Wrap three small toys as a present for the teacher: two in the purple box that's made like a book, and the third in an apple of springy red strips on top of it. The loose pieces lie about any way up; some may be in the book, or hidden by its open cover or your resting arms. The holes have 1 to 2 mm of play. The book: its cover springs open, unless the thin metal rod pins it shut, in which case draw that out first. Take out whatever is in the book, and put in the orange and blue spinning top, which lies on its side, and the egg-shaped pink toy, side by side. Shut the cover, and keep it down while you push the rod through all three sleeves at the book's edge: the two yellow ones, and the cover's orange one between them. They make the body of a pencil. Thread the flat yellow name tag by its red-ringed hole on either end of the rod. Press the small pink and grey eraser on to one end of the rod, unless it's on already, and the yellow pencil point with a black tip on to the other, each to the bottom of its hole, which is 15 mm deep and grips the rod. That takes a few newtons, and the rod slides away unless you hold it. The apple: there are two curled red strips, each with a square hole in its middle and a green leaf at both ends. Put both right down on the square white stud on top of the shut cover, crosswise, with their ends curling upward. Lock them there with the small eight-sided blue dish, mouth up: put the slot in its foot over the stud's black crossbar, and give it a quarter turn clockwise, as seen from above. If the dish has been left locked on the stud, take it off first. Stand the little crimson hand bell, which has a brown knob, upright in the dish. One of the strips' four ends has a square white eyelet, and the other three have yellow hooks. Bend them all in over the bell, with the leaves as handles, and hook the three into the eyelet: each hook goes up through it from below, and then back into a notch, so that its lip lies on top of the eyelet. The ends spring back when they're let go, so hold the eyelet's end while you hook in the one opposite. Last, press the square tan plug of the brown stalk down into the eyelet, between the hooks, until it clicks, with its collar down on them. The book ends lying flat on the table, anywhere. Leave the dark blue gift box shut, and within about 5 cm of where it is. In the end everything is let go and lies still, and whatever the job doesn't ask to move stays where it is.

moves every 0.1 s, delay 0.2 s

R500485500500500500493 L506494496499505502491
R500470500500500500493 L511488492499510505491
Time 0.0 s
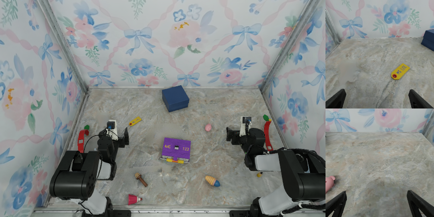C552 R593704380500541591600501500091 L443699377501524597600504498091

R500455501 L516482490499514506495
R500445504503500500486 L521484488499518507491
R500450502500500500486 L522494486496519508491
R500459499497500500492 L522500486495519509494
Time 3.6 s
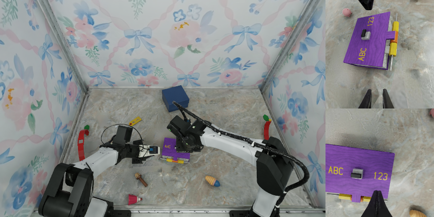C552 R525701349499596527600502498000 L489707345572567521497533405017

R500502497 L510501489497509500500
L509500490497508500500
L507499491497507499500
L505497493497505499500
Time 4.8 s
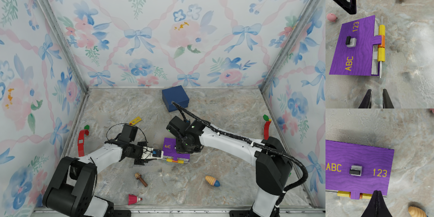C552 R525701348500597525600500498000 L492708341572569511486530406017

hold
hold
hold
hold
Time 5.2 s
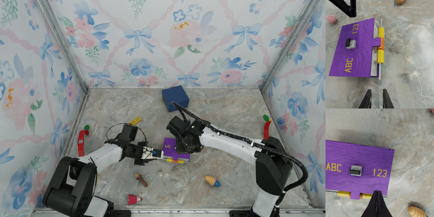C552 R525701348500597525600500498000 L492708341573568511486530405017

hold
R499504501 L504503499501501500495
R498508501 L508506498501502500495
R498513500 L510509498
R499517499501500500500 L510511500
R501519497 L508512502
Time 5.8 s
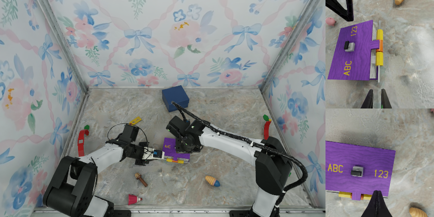C552 R524701349499597526600502498000 L495708340573568509483530406012

R502519496 L506512502
R502516498 L504513501
R502515499 L503513501501497501500
R503516498 L502513502501497502500
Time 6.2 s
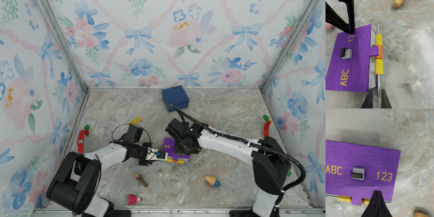C552 R523705348498596527600503498000 L498710341574566508482531406012

R503517497 L502514503501497502500
R504514497 L500512503501497502500
R505511497 L498510503501496503500
R505508497 L496509502501496503500
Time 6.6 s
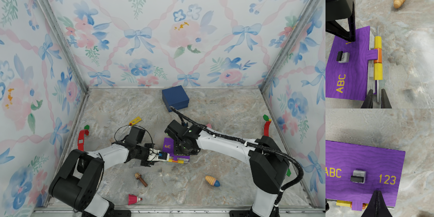C552 R522708349498596527600503498000 L500711341575566508482531407012

R506508497 L495508501501497503500
R507508496 L495509501500497503500
R507508496 L495509501500497503500
R506506497 L496507501500497503500
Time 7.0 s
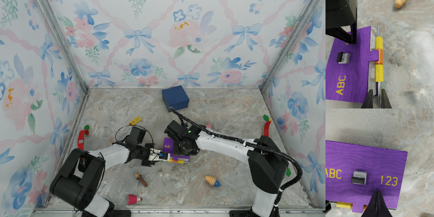C552 R522708349497596527600503498000 L500712341575566508483531407012

R504503499 L497505501
R504502499 L498502501
R504502499
R504502499
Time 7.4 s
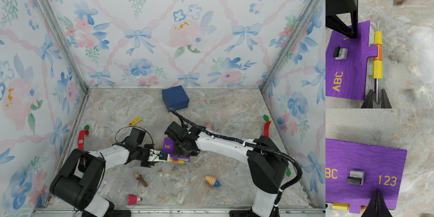C552 R523709348498596527600502498000 L499713341573568510484531406012

R503502499
R504502499 L501500500500501499487
R504502499 L501500499500501499487
R504503499
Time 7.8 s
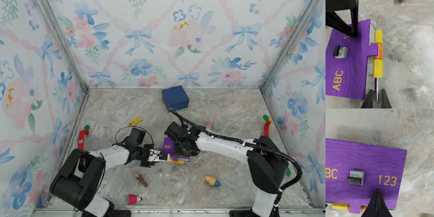C552 R523709348498596527600502498000 L499714341573568511485531406003

R503502499
R504502499
R504502499
R504502499
R504502499
R504502499
R503502499
R504502499
R503502499
R504502499
R504502499 L491500501
R504502499 L483500503500499500498
R504502499 L477500503
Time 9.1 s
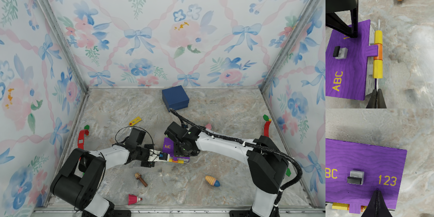C552 R523709348498596527600502498000 L499714341573567510484532406003

R503502499 L475500502
R503502499 L474500503
R504502499 L474499503
R504503499 L472499503
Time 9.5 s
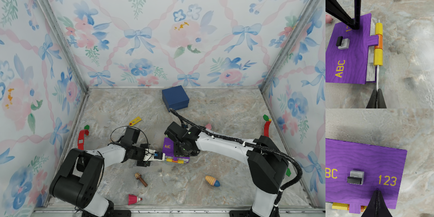C552 R523709348498596527600502498000 L493714342574566510485532406003

R504502499 L472499503499500503498
R504502499 L480499502499500503498
R504502499 L483498502499501503498
R504502499 L484499502
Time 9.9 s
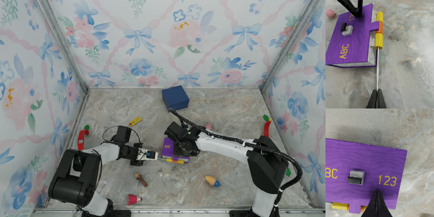C552 R523709348498596527600502498000 L486714343574566511486532406003

R504502499 L483499502
R504502499 L488499501
R504502499 L490499500
R504502499 L490499500
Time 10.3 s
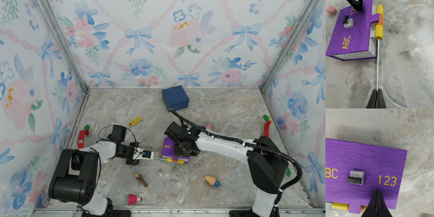C552 R523709348498596527600502498000 L482714344574566511485532407003

R504502499 L488499501
R504502499 L488499501
R504502499 L488499501
R504502499 L491499500
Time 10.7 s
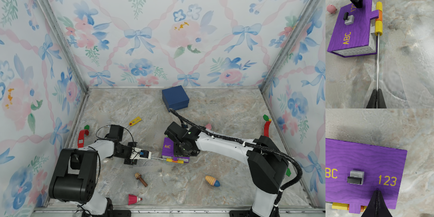C552 R523709348498596527600502498000 L479714345574566511485533407003

R504502499 L493498500
R504502499 L495498499
R504502499 L496499499
R504502499 L497499499498499502498
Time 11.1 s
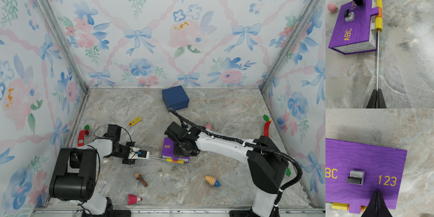C552 R523709348498596527600502498000 L478714345574566511484533407003

R504502499 L497499499498499502498
R504502499 L497499499
R504502499 L497499500
R504502499 L498499500
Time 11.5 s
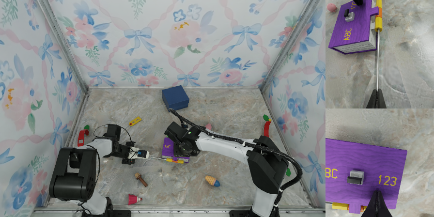C552 R523709348498596527600502498000 L478714345574567510484532407002

R504502499
R504502499
R504502499
R508495499
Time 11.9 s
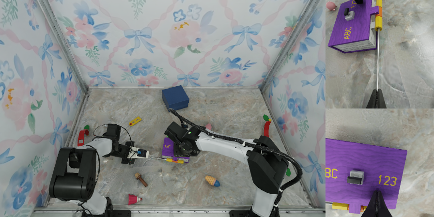C552 R523709348498596527600502498000 L477714345573567510484531406002

R513487499499502498500
R515478501498502498500
R516470502498501498500
R513461511
R509455518
R507456525
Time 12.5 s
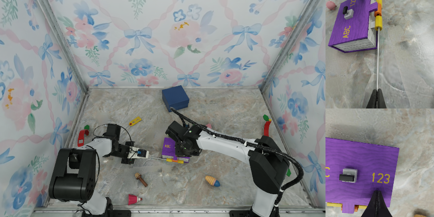C552 R526706348502597525600499497000 L477713345573568511484531406002

R507461527
R508471529
R508480529498497499500
R517486520496490498500
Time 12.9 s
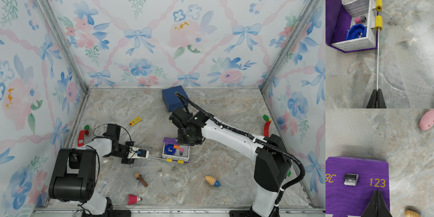C552 R528694358500596528600502495000 L477713345573568511484531406002

R525487511496483499500
R530486500496476499514
R530484493496473500506
R517481491498477502500
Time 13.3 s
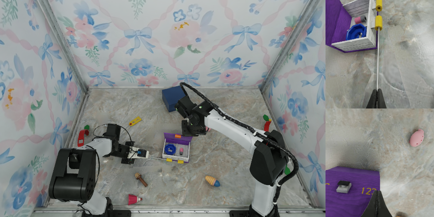C552 R535694365502597525600498503002 L477713345573568511484531406002

R510480491499476503500
R508482490500475504506
R508484488499473503512
R506483488500472504511
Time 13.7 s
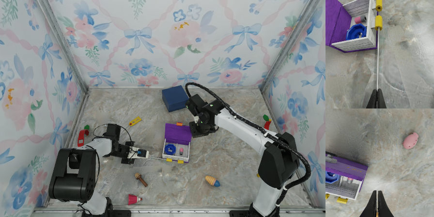C552 R541692362498598521597497524003 L477713345573568511484531406002

R500483493501478504505
R499485491500479504508
R500485492500480504508
R501485491500481504500
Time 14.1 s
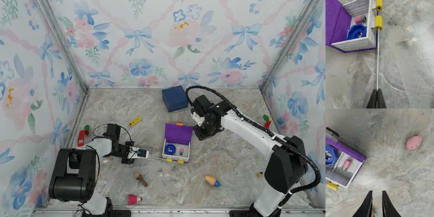C552 R543691359495598519590496544017 L477713345573568511484531406002

R502484490500481504508
R501484489500481504508
R502485489500480504500
R501486491500485504500
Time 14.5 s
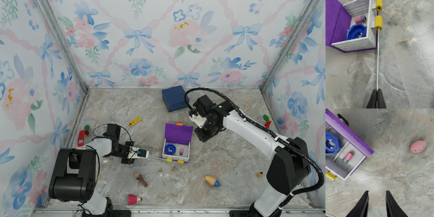C552 R544691357492598516581497559029 L477713345573568511484531406002

R500486494500490504500
R498487496501494504500
R498487497501496504500
R498487498501497505500
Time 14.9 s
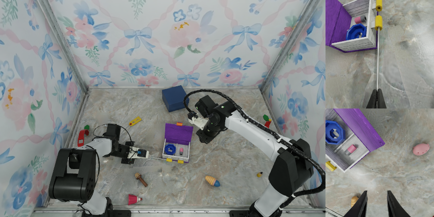C552 R545690355491599514574497567029 L477713345573568511484531406002

R498487498501498505500
R499488498501499504500
R499491499501499503500
R498495500
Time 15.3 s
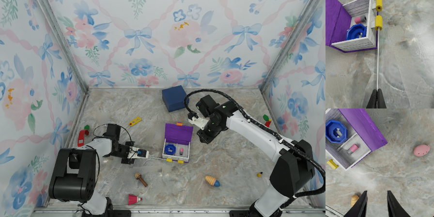C552 R545688355488598514573499568029 L477713345573568511484531406002

R498497502
R499498502
R499498503
R499498503
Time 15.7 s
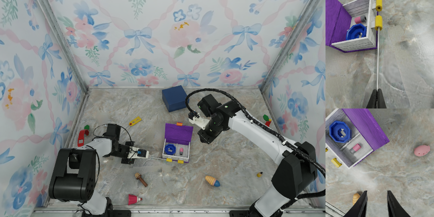C552 R544687354487598514572500569029 L477713345573568511484531406002

R499499502
hold
hold
hold
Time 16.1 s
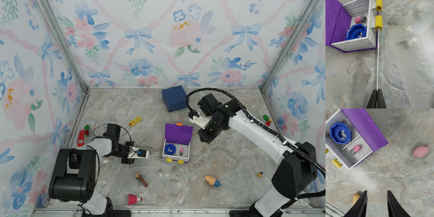C552 R544687354486598515573500569029 L477713345573568511484531406002

R491497497500493497500
R482493492500486494500
R476495489500481492506
R473504485499478489506
R478516483498478487507
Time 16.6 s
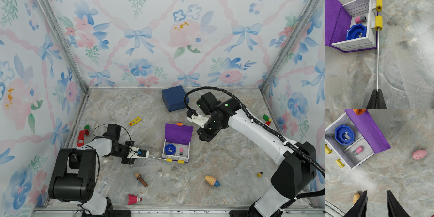C552 R539683354485598516566497575032 L477713345573568511484531406002

R480520484498478486500
R480523486499477487505
R479525487500477487500
R479531488501477487505
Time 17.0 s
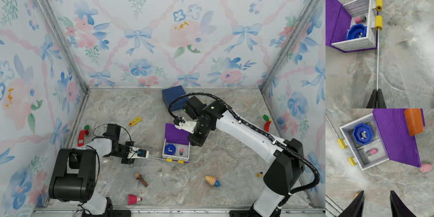C552 R530687348492599512544493589040 L477713345573568511484531406002

R478535489501477488500
R482538499501481490500
R489538507501487492500
R495536512501491493500
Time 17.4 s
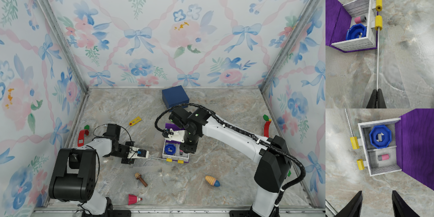C552 R523694345497599510525491596044 L477713345573568511484531406002

R499527509501494495500
R502524508501496495500
R504522508500497495500
R505524508499498495500
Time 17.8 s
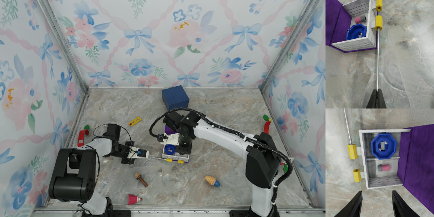C552 R520700348498599512518489598044 L477713345573568511484531406002

R506524508499499495500
R506522507499500495500
R505520506499499496500
R505521506499499495500
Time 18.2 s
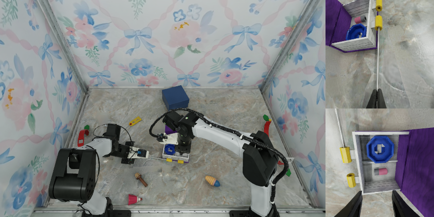C552 R520702351498599512517488598044 L477713345573568511484531406002

R506520506499499496500
R506518504499500496500
R505515502499500496500
R505515500499500495500
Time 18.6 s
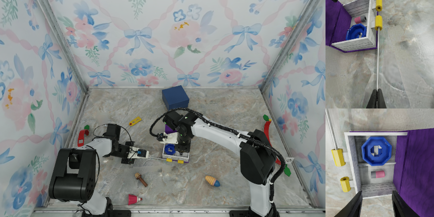C552 R520704353498599512517488598044 L477713345573568511484531406002

R506515499499500495500
R506514499499500495500
R505513499499500495500
R505512498498500496500
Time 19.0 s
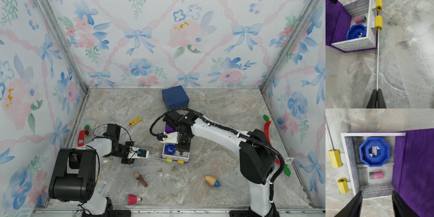C552 R520705353499599512517488598044 L477713345573568511484531406002

R505510498499499497500
R503505498
R501501499
R499498500
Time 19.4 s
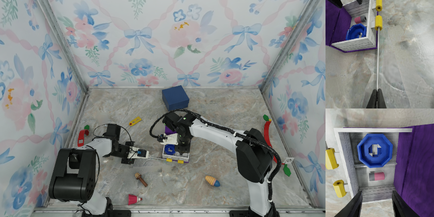C552 R522709353502599511516489598044 L477713345573568511484531406002

R499498500
R499498500
R500498500
R500498500
R500498500
R500498500
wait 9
R499507501
R499514502500499500500
R499517502
R499518503
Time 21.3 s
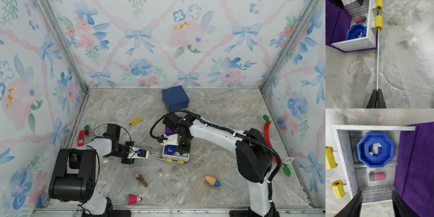C552 R522710353502599511516488598044 L477713345573568511484531406002

R499519503
R500519503499499499500
R500518503
R501519503
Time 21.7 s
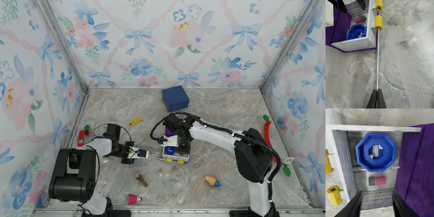C552 R521712353501599512515487598044 L477713345573568511484531406002

R501521502
R502523502
R502522502
R502519501
